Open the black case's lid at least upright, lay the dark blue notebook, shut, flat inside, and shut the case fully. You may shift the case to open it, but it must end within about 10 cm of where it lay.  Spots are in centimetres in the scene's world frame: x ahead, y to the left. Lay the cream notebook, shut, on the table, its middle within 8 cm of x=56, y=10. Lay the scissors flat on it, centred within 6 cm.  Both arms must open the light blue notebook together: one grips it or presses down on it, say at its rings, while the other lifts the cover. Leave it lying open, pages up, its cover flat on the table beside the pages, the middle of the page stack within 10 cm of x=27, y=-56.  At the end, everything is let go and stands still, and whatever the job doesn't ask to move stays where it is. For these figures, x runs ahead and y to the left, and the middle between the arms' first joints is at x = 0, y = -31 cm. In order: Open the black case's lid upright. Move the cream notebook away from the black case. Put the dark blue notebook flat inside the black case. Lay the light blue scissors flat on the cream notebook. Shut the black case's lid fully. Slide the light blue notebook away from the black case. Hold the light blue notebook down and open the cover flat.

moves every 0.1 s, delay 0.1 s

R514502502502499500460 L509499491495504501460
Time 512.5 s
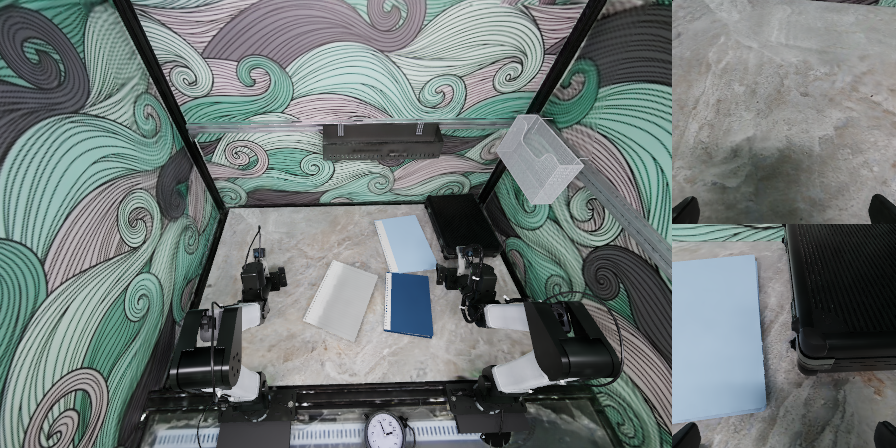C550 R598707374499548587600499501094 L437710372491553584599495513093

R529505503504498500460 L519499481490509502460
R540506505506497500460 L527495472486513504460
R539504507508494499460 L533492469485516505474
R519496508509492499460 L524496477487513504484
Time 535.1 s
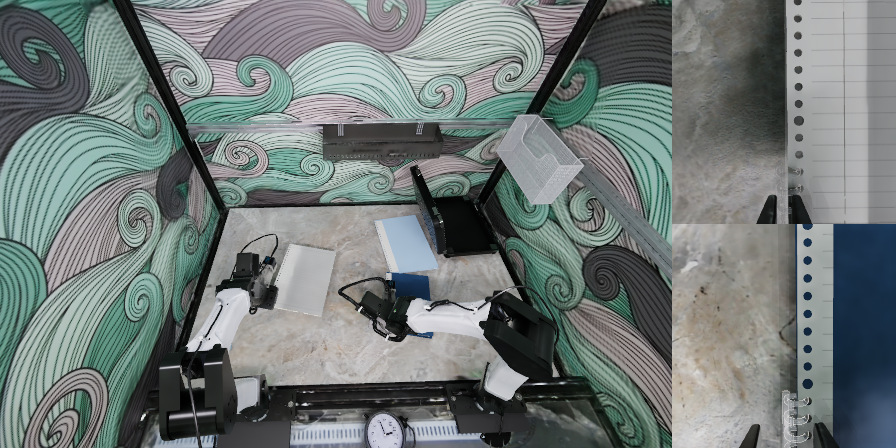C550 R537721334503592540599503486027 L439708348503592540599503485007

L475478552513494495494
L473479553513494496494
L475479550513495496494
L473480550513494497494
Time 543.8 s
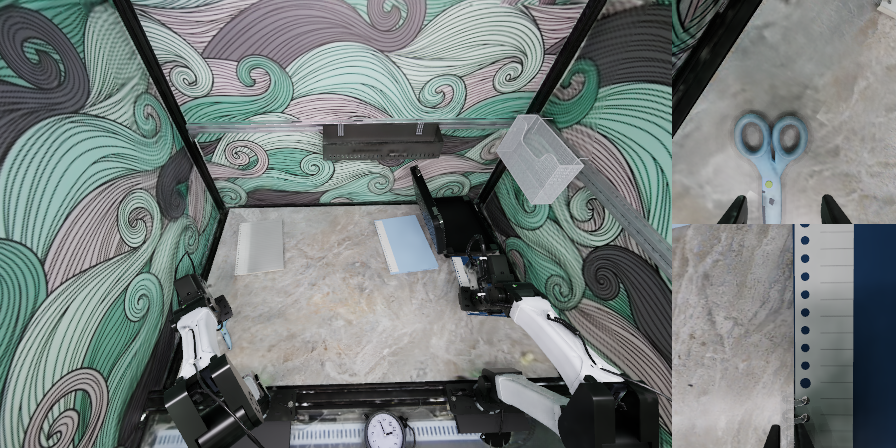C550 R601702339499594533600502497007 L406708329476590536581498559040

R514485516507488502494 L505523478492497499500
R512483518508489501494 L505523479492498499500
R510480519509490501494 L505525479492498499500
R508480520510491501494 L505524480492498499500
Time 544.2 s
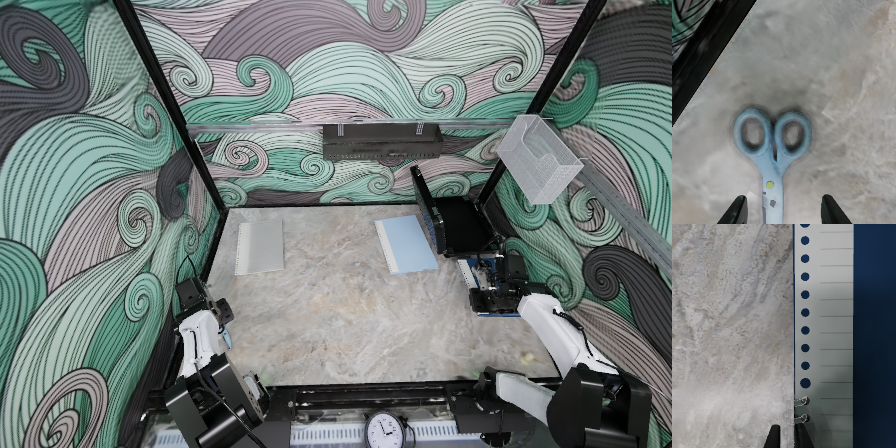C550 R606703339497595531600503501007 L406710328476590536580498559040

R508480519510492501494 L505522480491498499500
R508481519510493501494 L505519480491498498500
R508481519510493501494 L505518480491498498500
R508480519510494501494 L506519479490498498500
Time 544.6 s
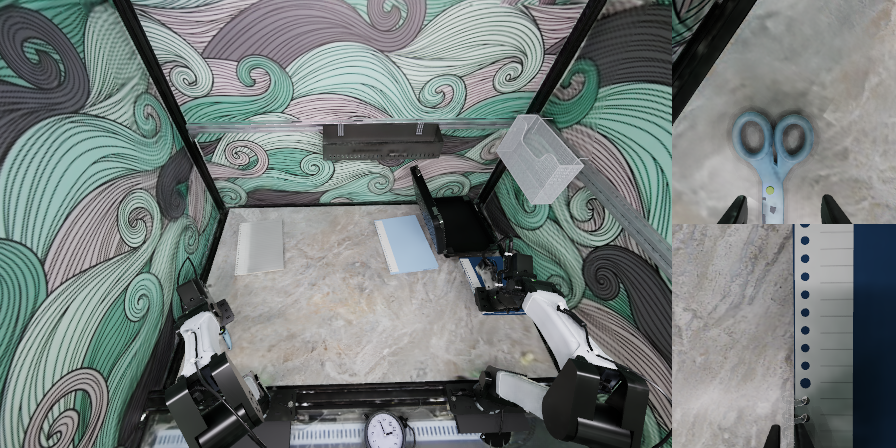C550 R610703340496595531600504503007 L405711328475589537580498559040

R504480519510494501494 L506519479490498498500
R504480519510494501494 L507519478490498497500
R505481518509494501494 L506517481491498497500
R505481518509495501494 L505511485493499498500
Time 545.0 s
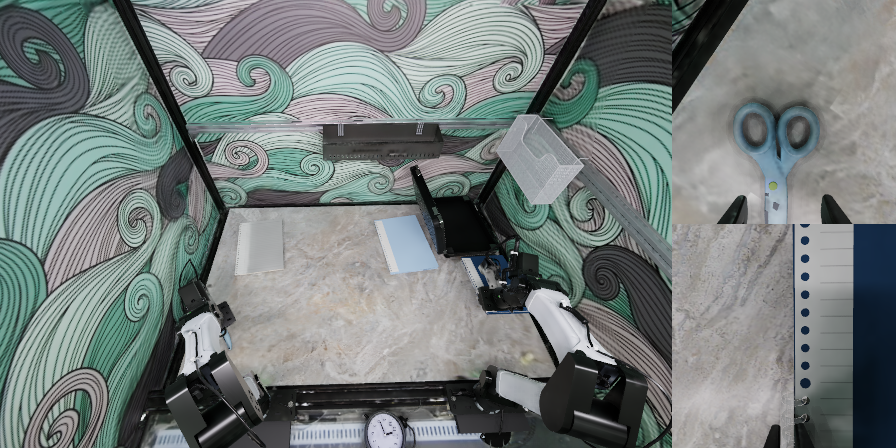C550 R612703340495595530600504504007 L406714325476591533580500560040

R505481518510495500494 L503506490496499499500
R505481518510494500494 L502503494
R504481518510495500494 L501501498
R503481518510495501494
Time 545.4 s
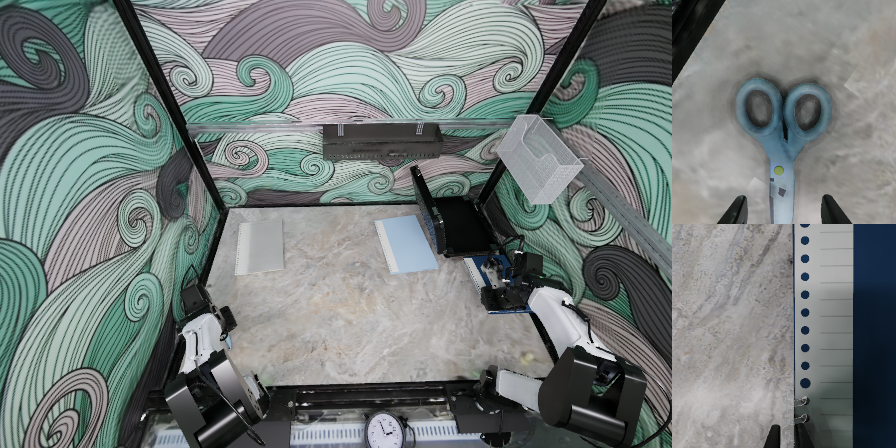C550 R614703340495595530600504505007 L407716323476593529579501561040

R500481518510496501494 L500498501
R500481518510496501494 L500498501
R500481518510496500494 L500498501
R500481518510496500494 L500498501
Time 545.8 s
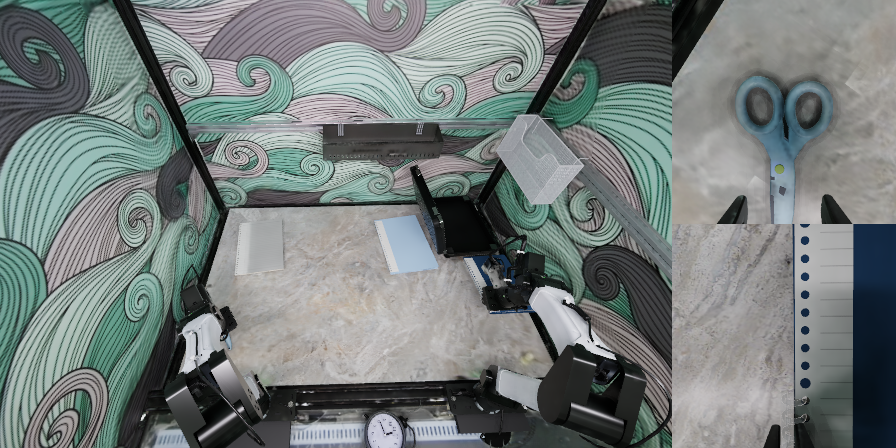C550 R614702341494595532600504507007 L407716323476593529579501561040

R500483516509497500494 L500498501
R500488512507498500494 L500498501
R500493507505499500494
R501495504503500500494
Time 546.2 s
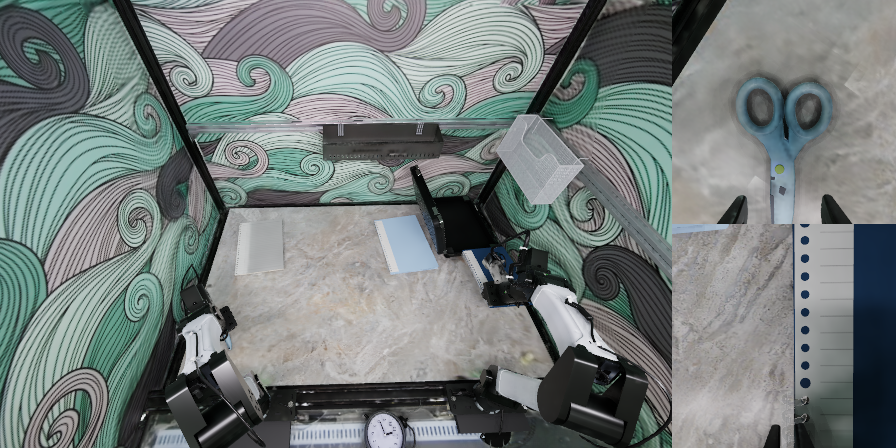C550 R613699344492593536599505509007 L407716323476593529579501561040

R501496503
R501497502
R501498501
hold
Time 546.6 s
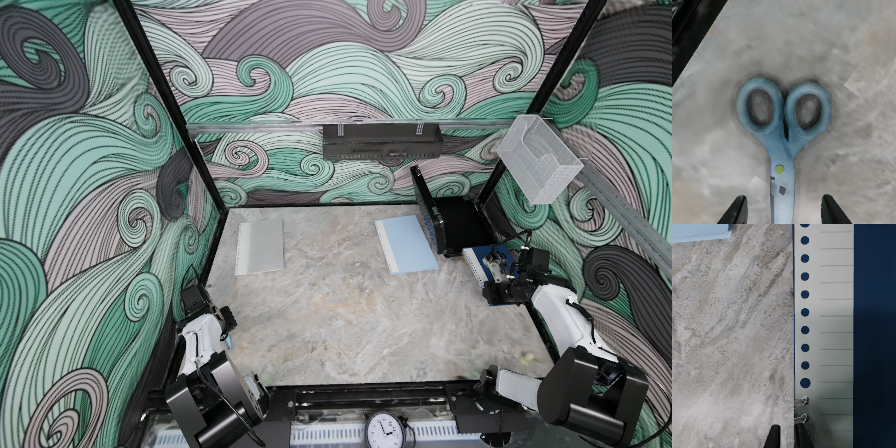C550 R614698345492592538599505509007 L407716323476593529579501561040

hold
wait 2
R500501513 L499505502500501500500
R499501527 L498509502500502499500
R500503539 L497512503
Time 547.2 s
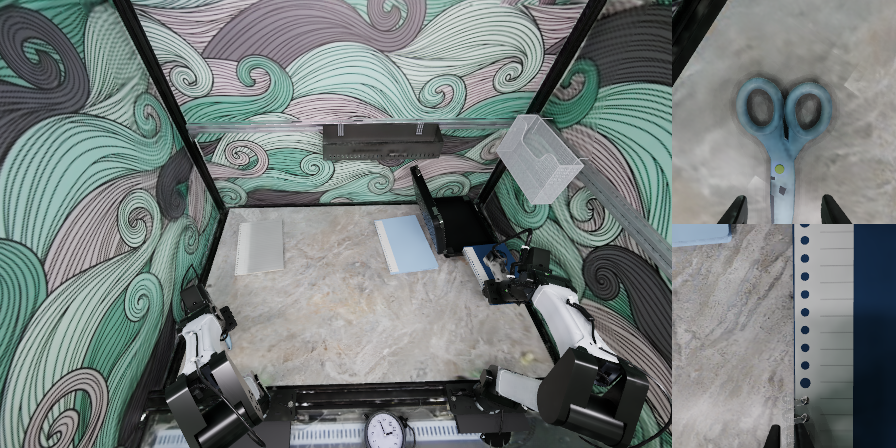C550 R614697348492592539599505510007 L407716323476593529579501561040

R499506543 L497514504500503499500
R500507542 L498513505500504500500
R501507542499502499494 L497512506501505501500
R501508542499503499494 L497512506501504501500
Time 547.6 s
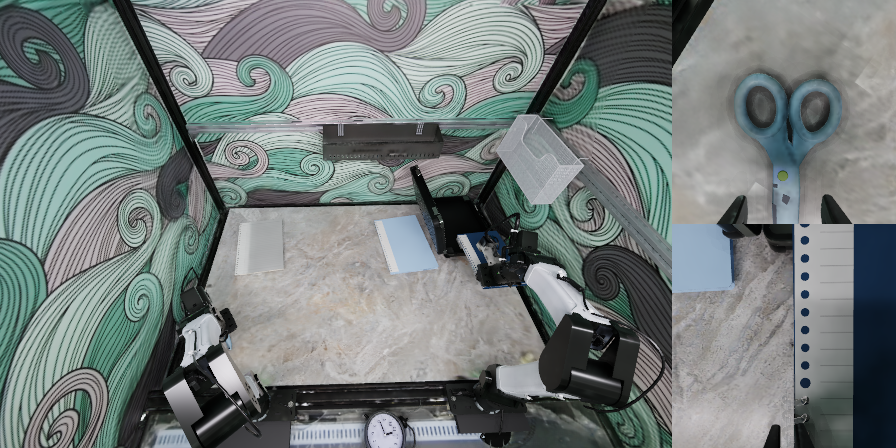C550 R613697364491592539599505511007 L406720323477593528580501560040

R501508542498503499494 L497512505501503501500
R500509542498503499494 L498512505501503501500
R500509542498502499494 L498512505
R500510541497502499494 L498509505
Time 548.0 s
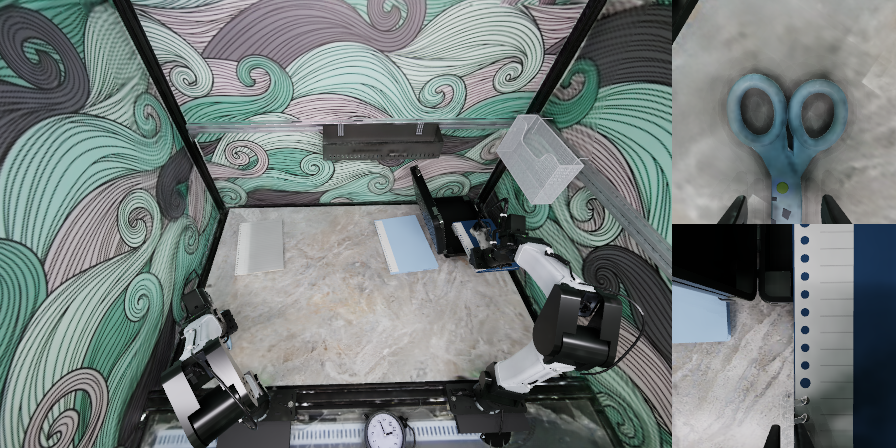C550 R612697377491591540599505511007 L406723323477593528580501560040

R500511540497502499494 L498506504
R499512538496503499494 L498503504
R498514534495503499494 L499503503
R498515531495503499494 L499504503
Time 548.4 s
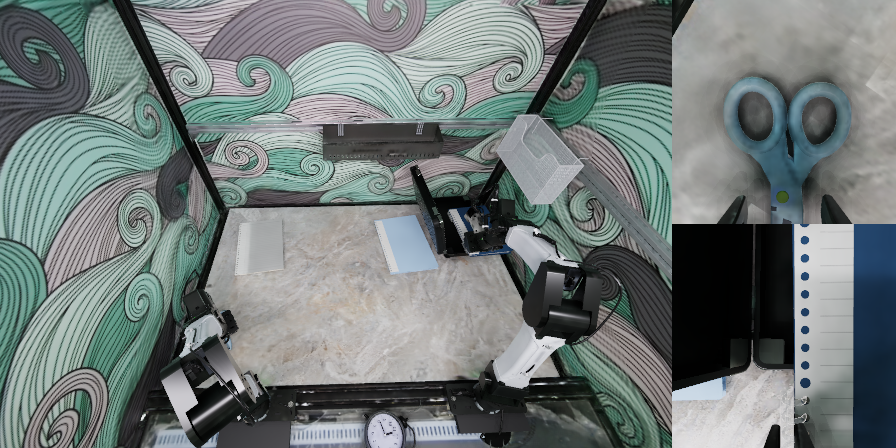C550 R611697394491590542599504511007 L406723323477593529580501560040

R498516528494502499494 L500504502
R498520526494502499494 L500503502
R497523526493502499494 L500502501
R496529522493502500494
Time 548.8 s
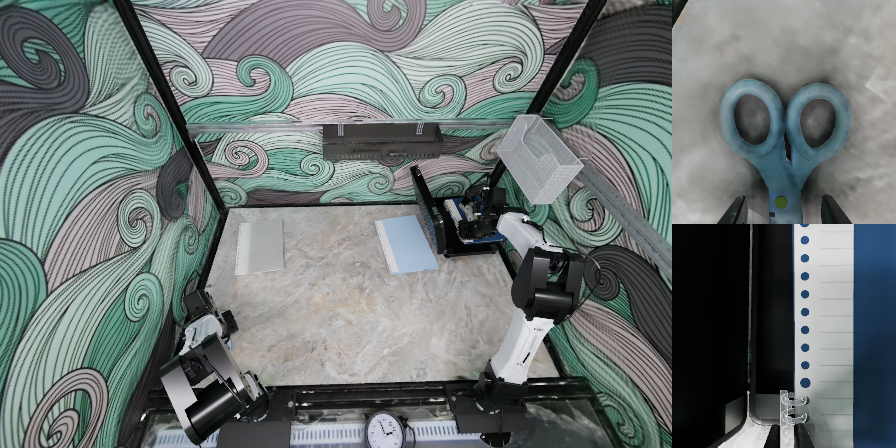C550 R611698404492590543599504511007 L406724324477593529581501558040

R496533518493502500494
R496534511493502499494
R496533509493502499494
R496531507494502499494
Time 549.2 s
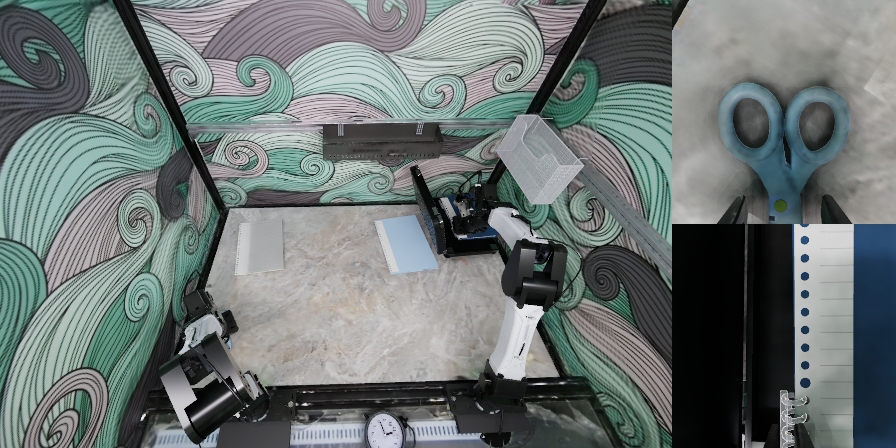C550 R610705412491591541599505511007 L406724324477593530581501558040

R497529506495502499494
R498528503496502499494
R498527503497502499494
R498525503497502498494
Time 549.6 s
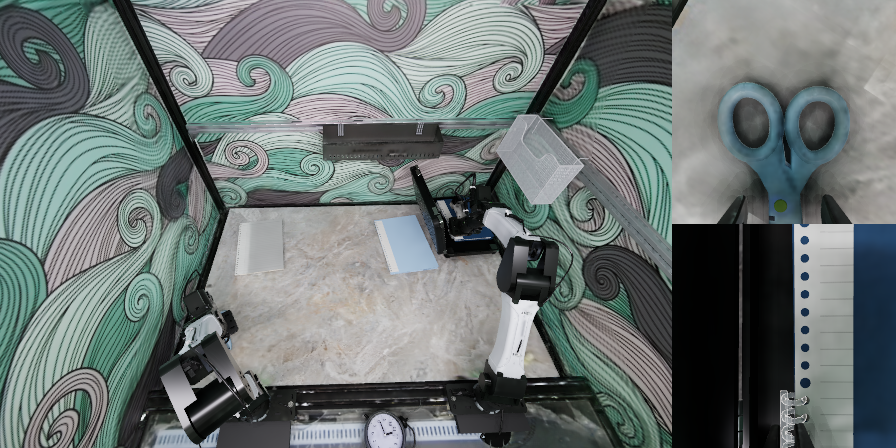C550 R609709413491591540599505511007 L406724324477593530581501558040

R498526502497502498494
R498527499496502499494
R499528498496501499494
R499529497496501499494
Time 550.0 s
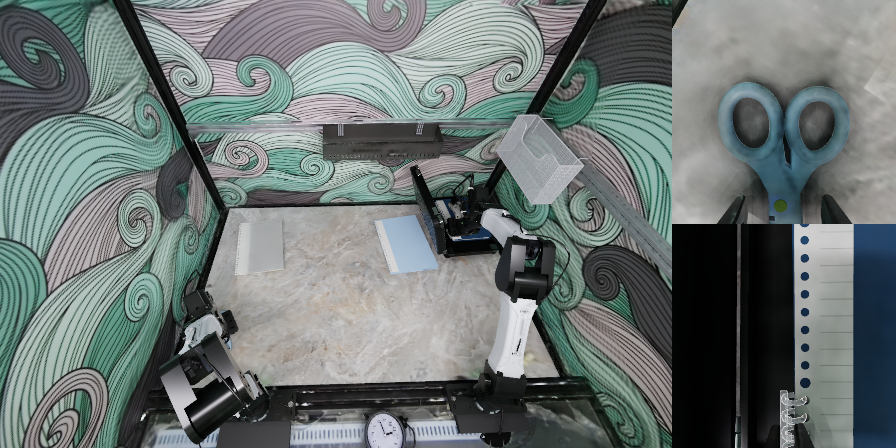C550 R609710415491591541599505511007 L406724324477593530581501558040

R500531495496502499494
R500530494495502499494
R499532492494502499494
R500531493494502498494
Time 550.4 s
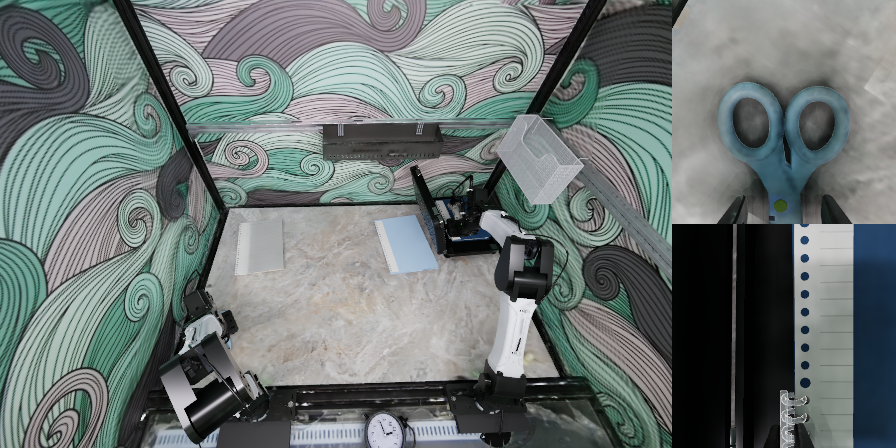C550 R609712415491590542599505511007 L406724324477593530581501558040

R500530492495502498494
R499529491494502499494
R499527491494501499494
R499524492494501499494
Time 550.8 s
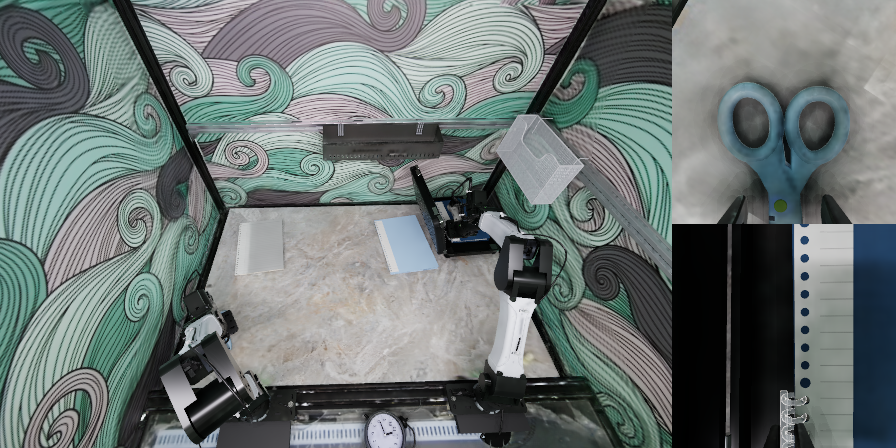C550 R609714415491590542599505511007 L406724324477593530581501558040

R499523492495501499494
R499523492495502499494
R499521492495501499494
R499515494496501499494
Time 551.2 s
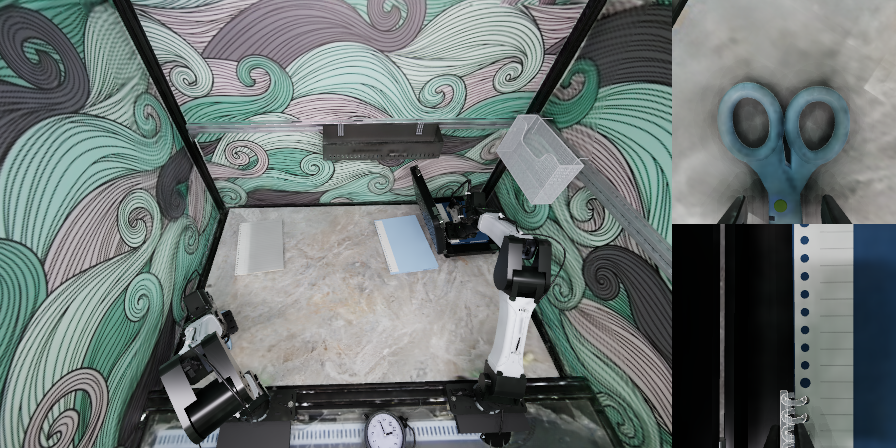C550 R609719414492592539599505510007 L406724324477593530581501558040

R499506498
R499501498
R499501498
R499501498
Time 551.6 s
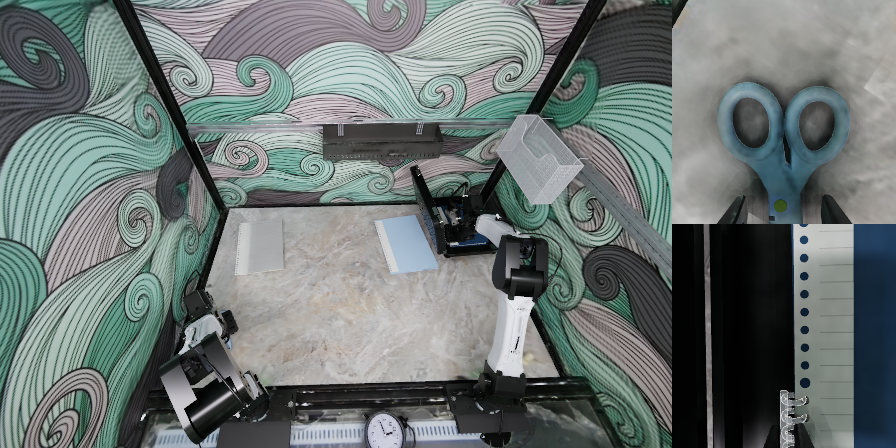C550 R609719414493592539600504509007 L406724324477593530581501558040

R499501498
R499501498
R499501498
R499501498
R500501498
R500501498
R500501498
R500490498501500500522 L500500500500500500460
R500480498502500500522 L500501500500500500460
R499466493503500500517 L500501500500500500483
R499451489504500499500 L500501500500500500484
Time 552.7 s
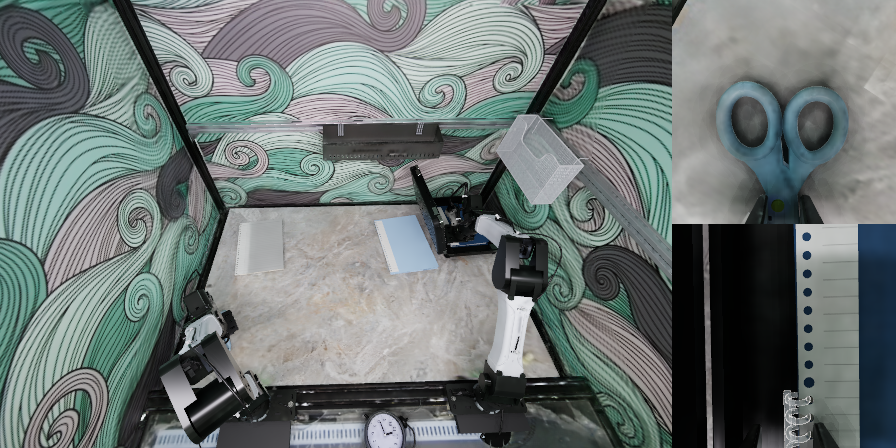C550 R608718413493592538600504509027 L406724324477593530581501558017

R499446488504500499500 L500501500500500500484
R498445484505500499500 L500491500503500502484
R495452477504500499500 L499481501506500504490
R493457470503500499500 L499464501506500504490
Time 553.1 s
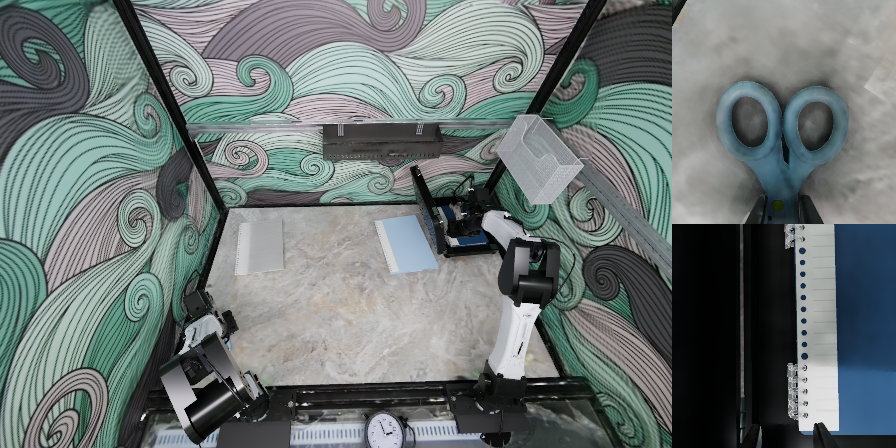C550 R608705409494590542600503509027 L406724323477592530581501558017

R492457469504500499500 L498450504506500504490
R492456470505500499500 L501451517504505502490
R492455470506500499500 L504457530502510501490
R492455469506500499500 L510475538500515500490
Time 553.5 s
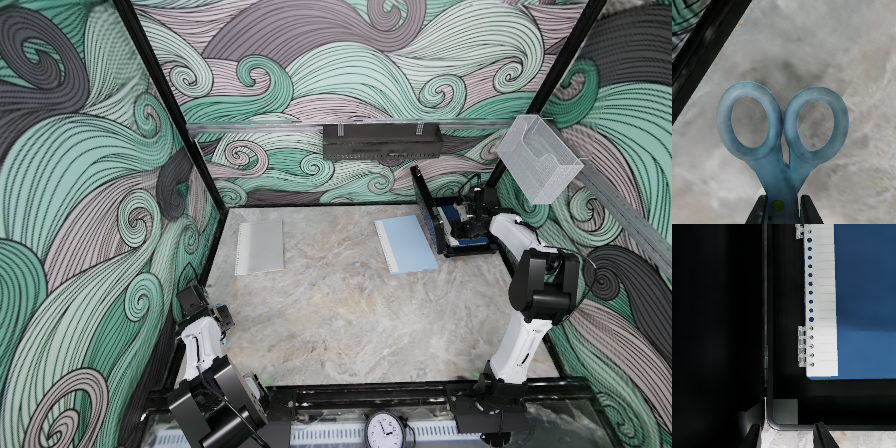C550 R606694400495589546600501509027 L405710327474590536582502557017

R492456468506500499500 L513488541498518499490
R494467477504500499500 L510494530499514500490
R494469476504501499500 L507492532501514501490
R494469474504501499500 L507489538503515502490
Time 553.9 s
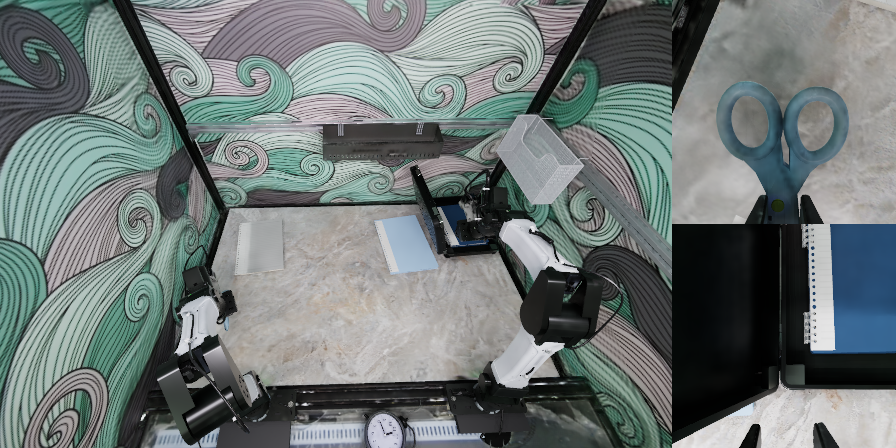C550 R604683392495586551600500510027 L408710336481592535590502544017

R494474475 L505488537503514502490
R484472477504500499500 L506488538504514502490
R474476479504500499500 L506488539504515502490
R471483479 L506488539504514502490
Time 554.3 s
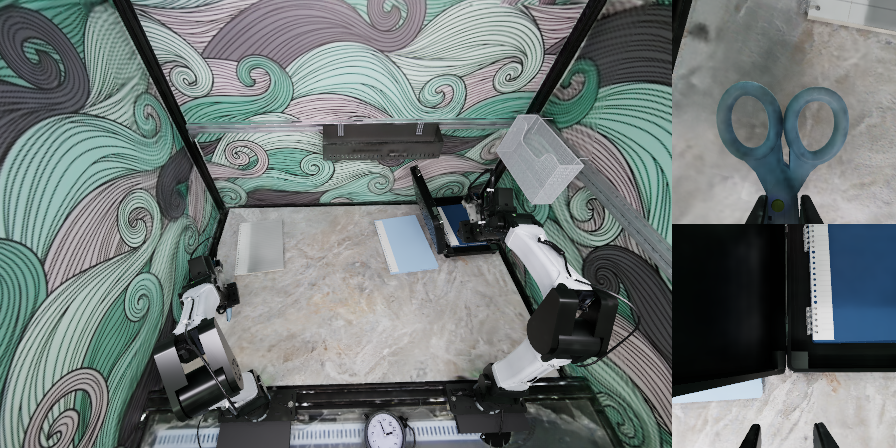C550 R597677385495584553599499511027 L409710347487593535595502531017

R468490485 L506488540504514501490
R468496491502503500500 L507489537504514501490
R464502493501503500500 L507489539504515501490
R475499497502503500500 L507490529503512501490
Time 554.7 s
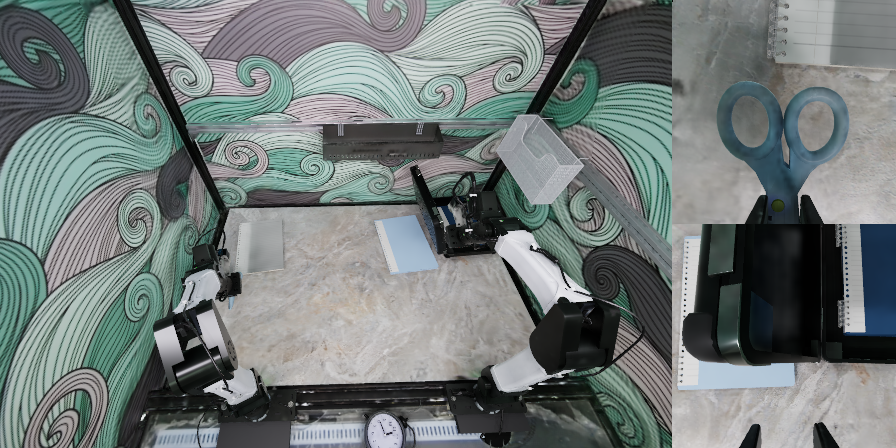C550 R586678381494585552599499513027 L410710355491592537598502521017

R476495501504504500500 L508490528503512501490
R474496502504505500500 L509490529502512500490
R466499502504504500500 L510491534502514500490
R472500502503503500500 L509492528502512500490
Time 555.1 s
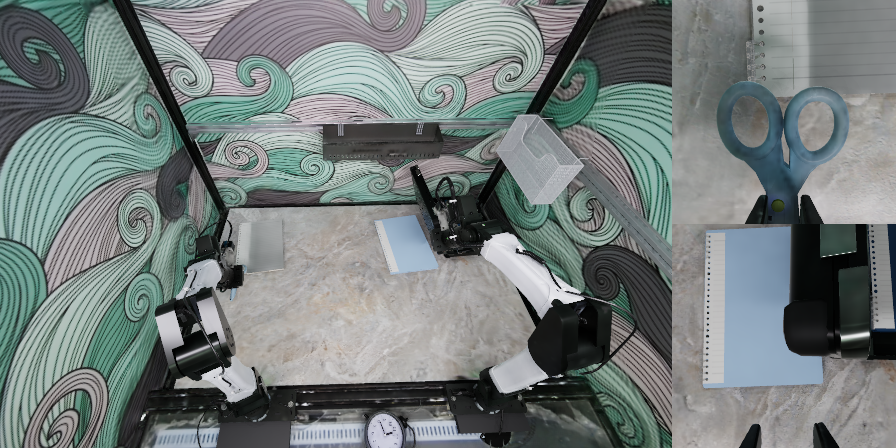C550 R575678379494585553599498513027 L411710363494592538599502511017

R475505509502504500500 L510492528502513500490
R475508516502505500500 L511492532502514500490
R477506518502505500500 L511491533502514500490
R482498530504503500500 L512492536502515500490
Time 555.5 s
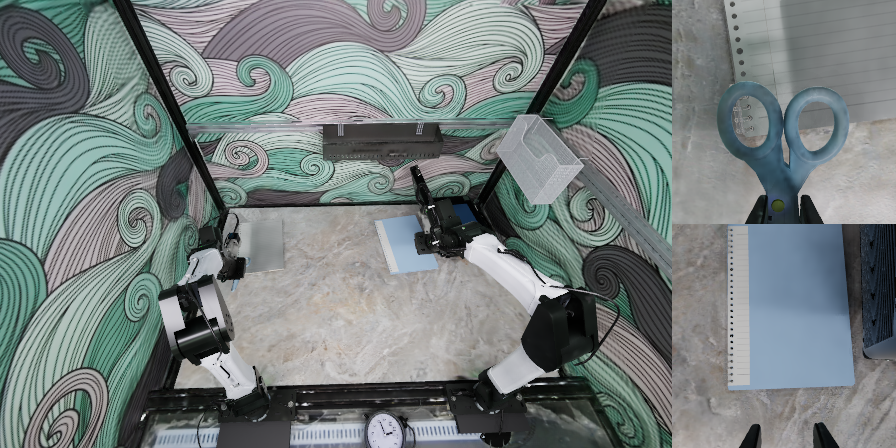C550 R564684380496586550599498512027 L412710373499593538600502499017

R493492542506503501500 L513493536501516499490
R500492552506503501500 L514493539501518499490
R504496553505502500500 L515494538501518499490
R519492542504502500500 L516494531500517499490
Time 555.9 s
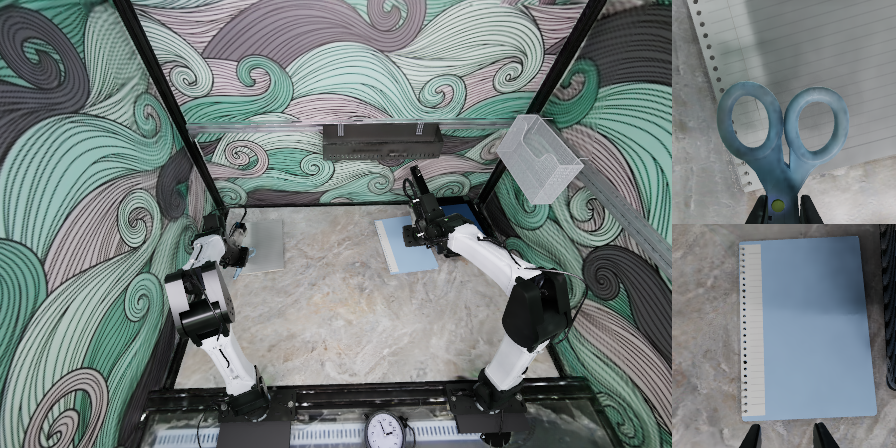C550 R562685393497585552600498509027 L413710384504593537599502485017

R531485531503501500500 L515494527500515499490
R538480521503500500500 L514494522500513499490
R540478515503499500500 L513495520500512499490
R543482509 L513495519500511499490
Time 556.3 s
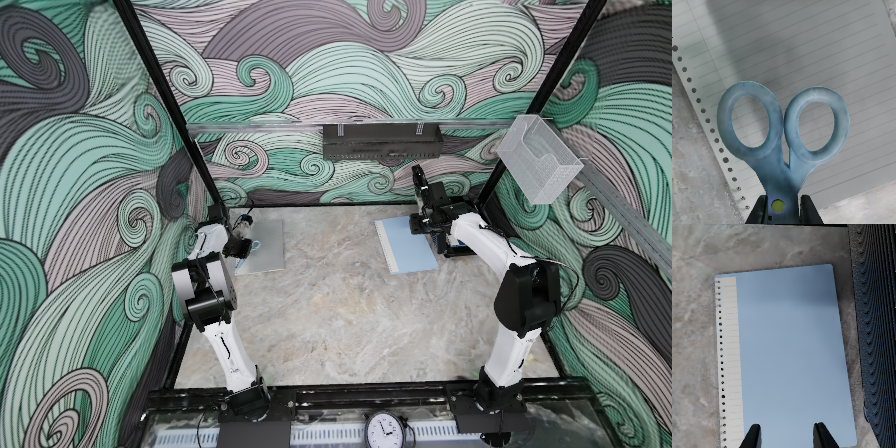C550 R571682400496584554600500507027 L414709391508593536597501475017

R549483506 L513495519500511499490
R543483504 L512495515500509498490
R541480503501500498500 L512496514500509498490
R540480502501501498500 L512497514500509498490
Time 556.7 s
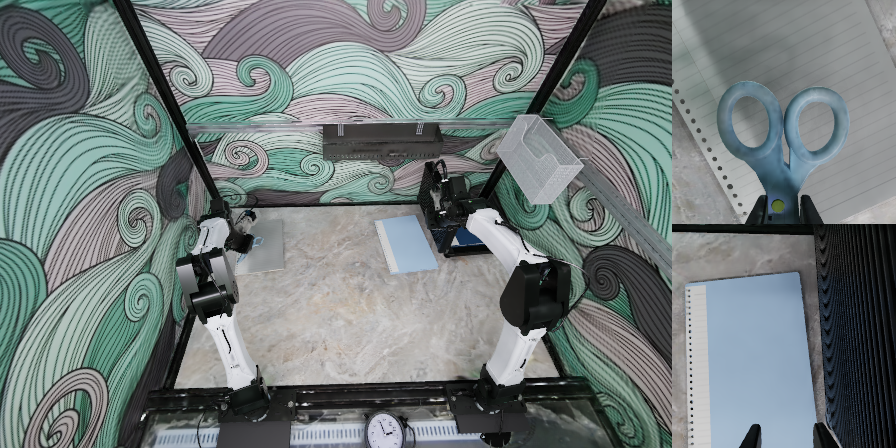C550 R583680402497584553600499506027 L415710395510593535595501470017

R545478503502502499500 L513497517501509499490
R539480503502502499500 L513497514501508499490
R541485503502503498500 L513499513501507498490
R541490503502503498500 L512500514501507498490
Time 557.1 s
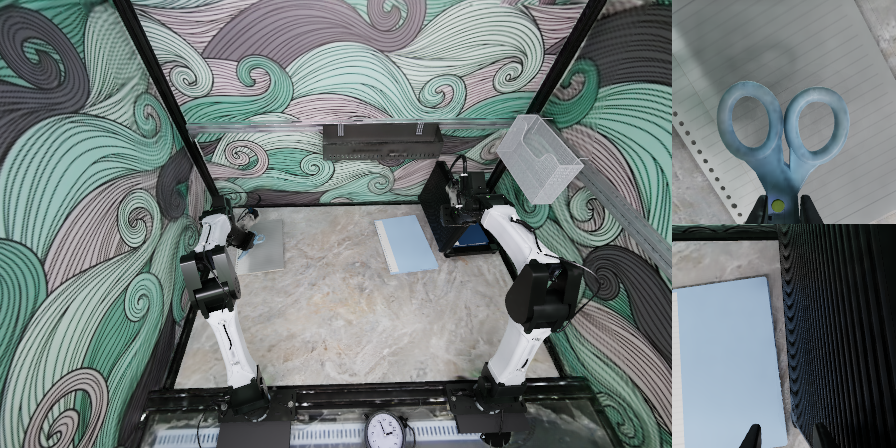C550 R596677403500584554600500501027 L416710399512593534593501464017

R546493504501504499500 L511502517501507498490
R540494504501503499500 L512501514501506498490
R539501505501503498500 L512502511501505498490
R538509504501503498500 L512502509501505499490
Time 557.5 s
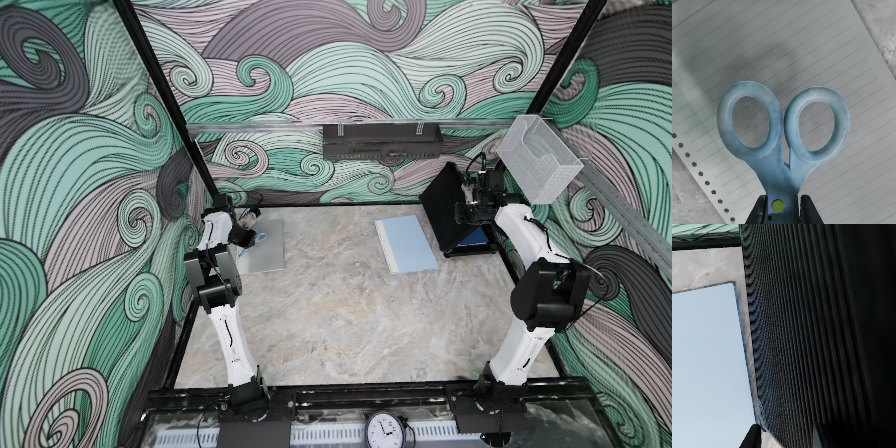C550 R607677404502584554600500496027 L416713402513594533592500462017

R542515505501505498500 L512502511502504499490
R537515505501504498500 L511501511502504499490
R535523505501504498500 L510502511502504499490
R532529505501503498500 L509501512502503499490
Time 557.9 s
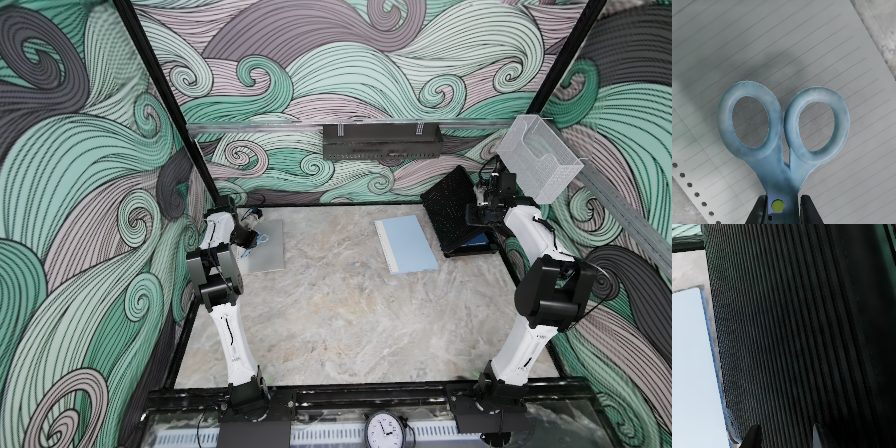C550 R617681405506584554599500490027 L417715403514594532592499461017

R532535505501503498500 L508501512503503499490
R527529505 L509500511503503499490
R525530505501502499500 L509500511503503499490
R523531507 L509501512503503499490
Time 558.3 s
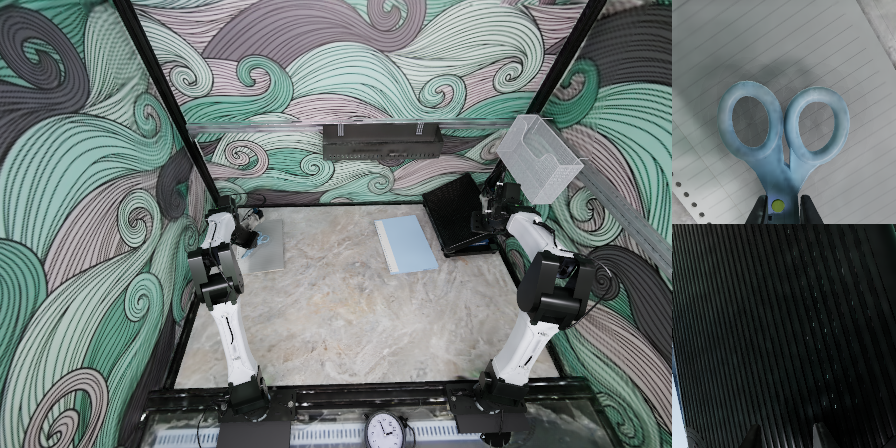C550 R625692405509585553599499485027 L417717403514594531592499461017

R522530507 L509502512503503499490
R521533506 L509502513504503499490
R517533506 L509502513504503499490
R511526506502498499500 L509503513504503499490
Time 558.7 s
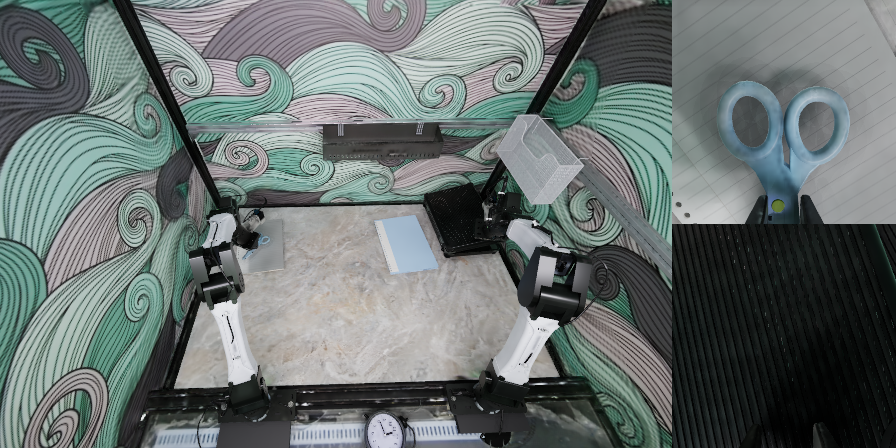C550 R631703405510585552599498483027 L417719404514594531592499460017

R506520506503498499500 L509506512503502499490
R504516506503498499500 L509508511503502499490
R503514506503498499500 L509508510503502499490
R503511506502498499500 L509505509503502499490
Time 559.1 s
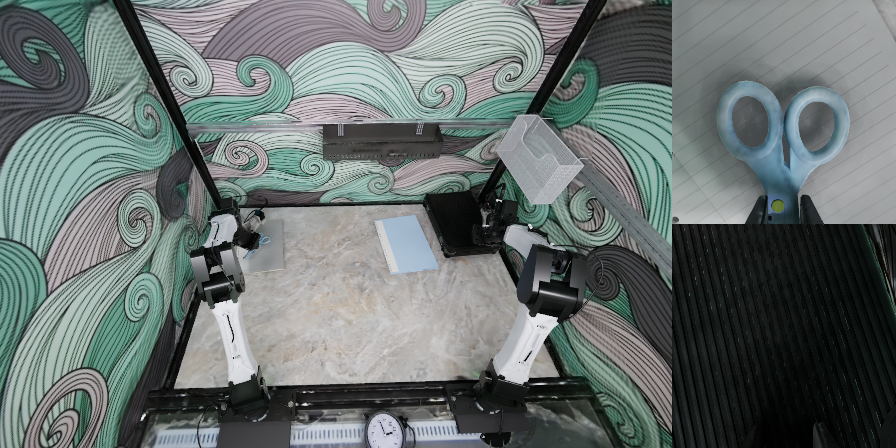C550 R631708406511584553599498483027 L417721406514594532592500460017

R503510503 L509504507502502499490
R503510500 L509503506502502499490
R503511499 L509503505502502499490
R503499491499497500500 L509503505501502499490
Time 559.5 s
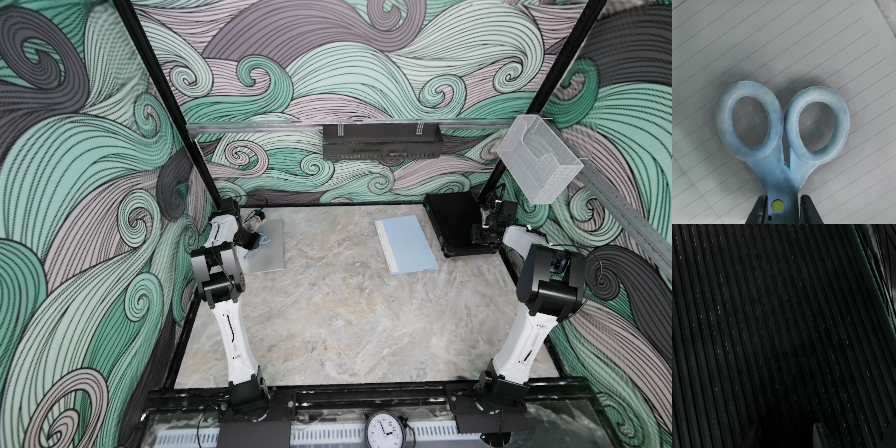C550 R632708407511583555599498483027 L417721406514593533592500460017

R503487484500497500500 L509501505501502499490
R502484476503494501500 L508501504
R503481469506491500500 L506500504
R503479470511488500500 L503500503
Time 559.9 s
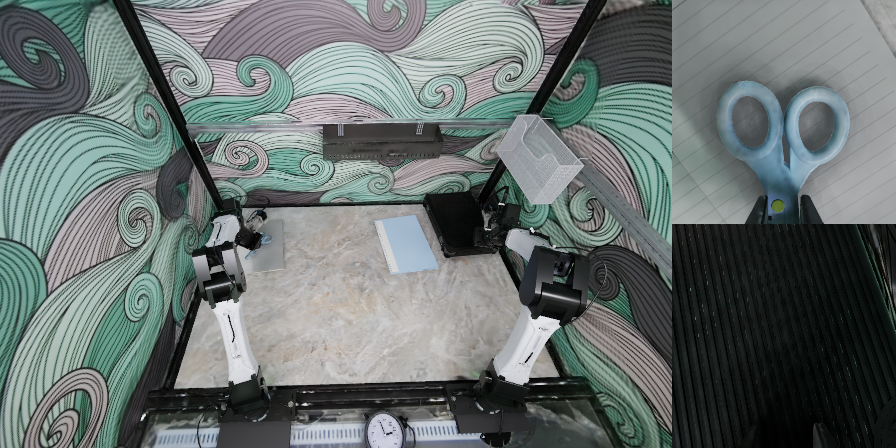C550 R632708401508583556599499486027 L419722407515593533591500459017

R503477476516486499500
R502475481519484498500
R501472485521484497500
R501468493520485497500
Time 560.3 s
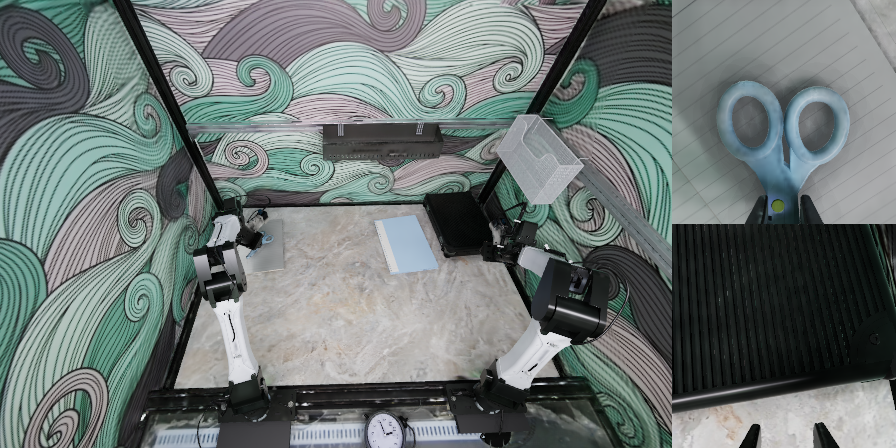C550 R634709388500578562600503496027 L420722408515593534591500458017

R500466498520486496500
R500468500518488496500
R499472498516489497500
R499474498514490497500
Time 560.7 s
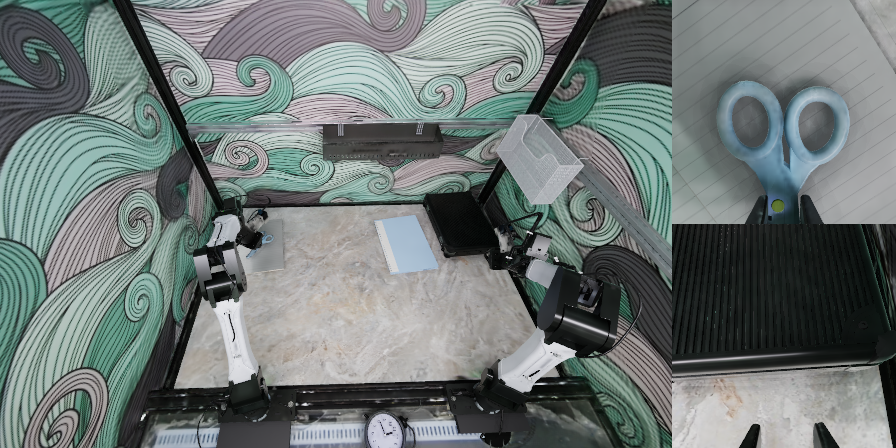C550 R635706385494571570600503505027 L420722408515593534591500458017

R500475499513491497500
R499475498512492497500
R499476497512492497500
R499477497511493497500
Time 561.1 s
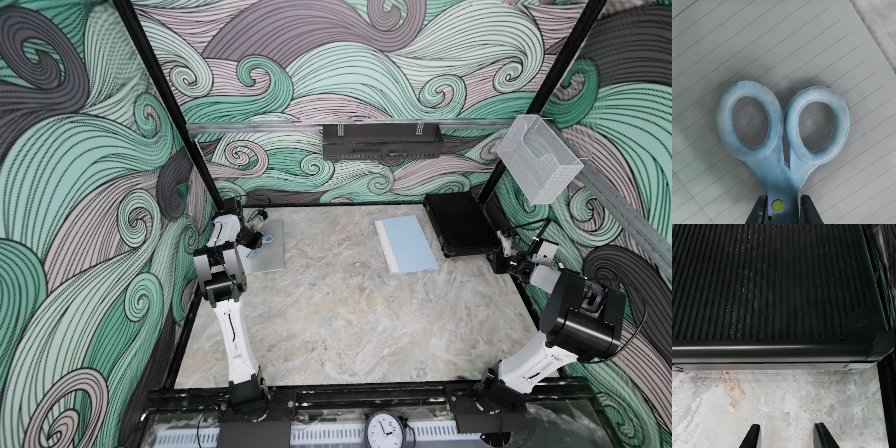C550 R635705382490566575599502511027 L420722408516593533591500458017

R500478500510494497500
R499479503509495497500
R499480504508496498500
R500481504507497498500
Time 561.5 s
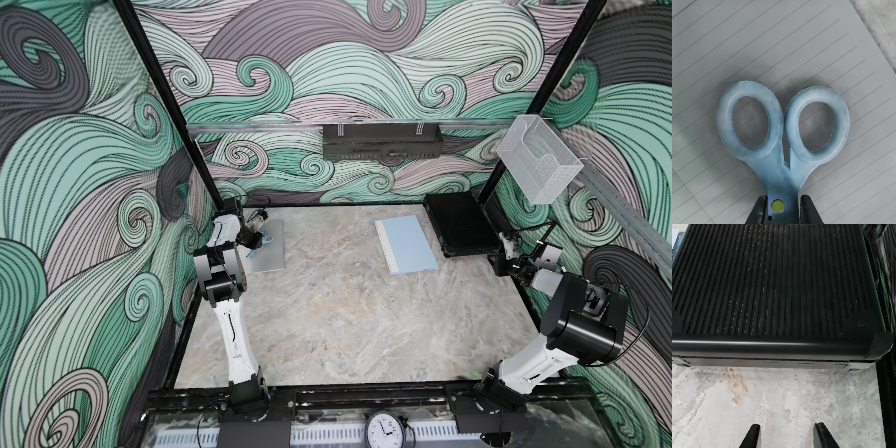C550 R635704382488563576599502514027 L420722408516593533591500458017

R500481503506498498500
R501484502505498498500
R500489502503499498500
R500496501
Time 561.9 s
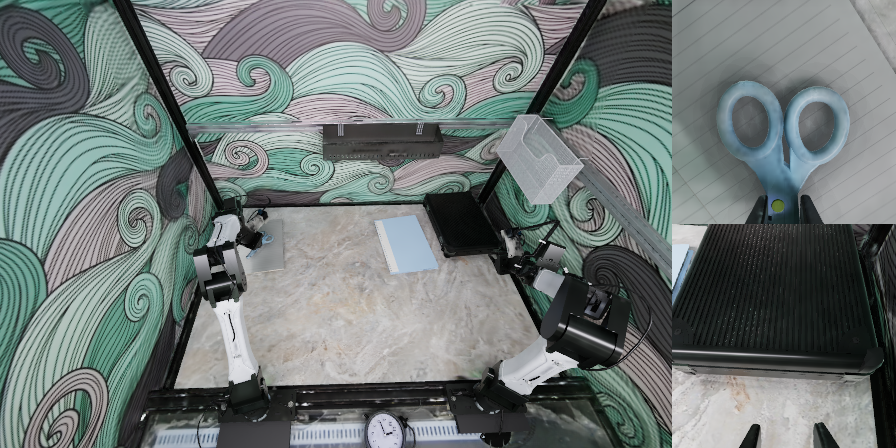C550 R635700382488560579599499516027 L420722408516593533591500458017

hold
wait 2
L499489500502500500540
L499478500504500501540
L499460499505500501540
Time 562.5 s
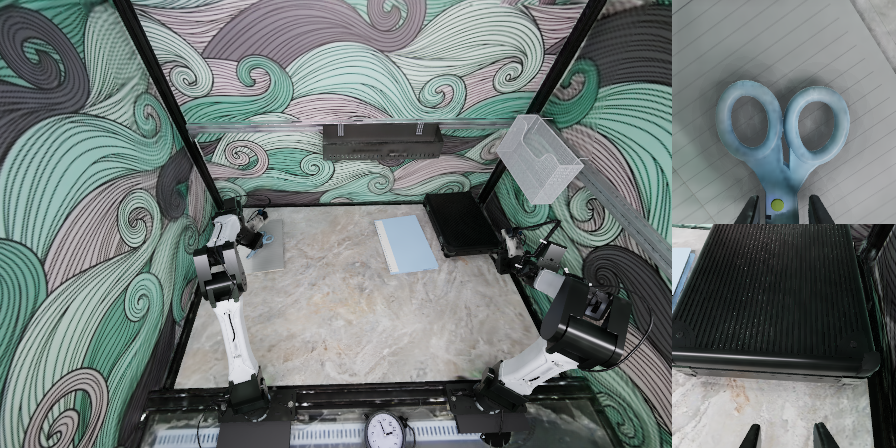C550 R635700382488560579599499516027 L420722407516593533591499458054

L499442500505500501521
L508430498507503500515
L517424498509505499505
L531443490508508496500
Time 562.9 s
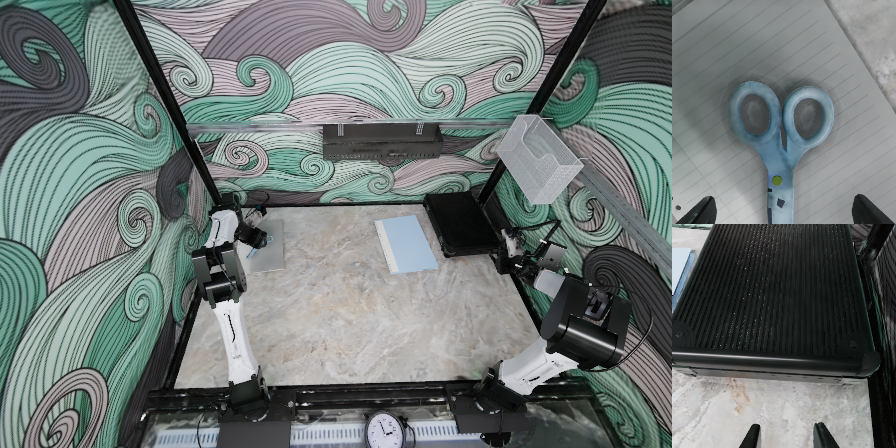C550 R635700382488560579599499516027 L422709406516593534590500457075

L541462489508511494500
L547479487508513492500
L548487488508514492500
L536485496510511494500
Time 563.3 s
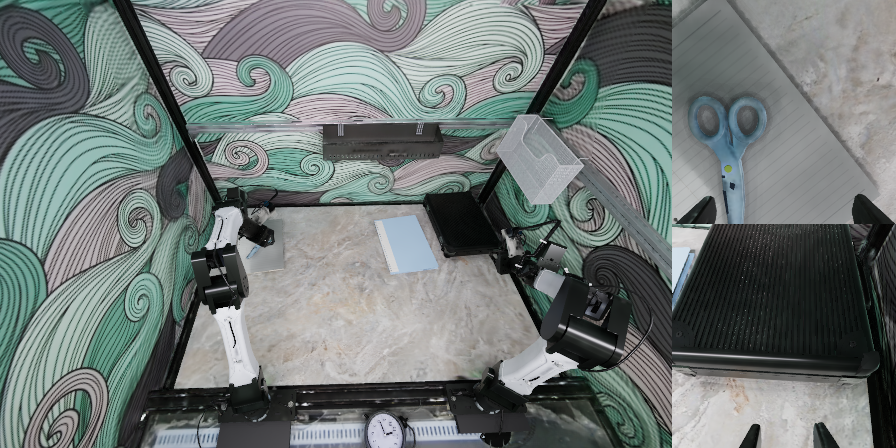C550 R635700382488560579599499515027 L434707401525592532586494449075

L536479500513512494500
L538476500514512493500
L540477498514512492500
L545477498514513491500
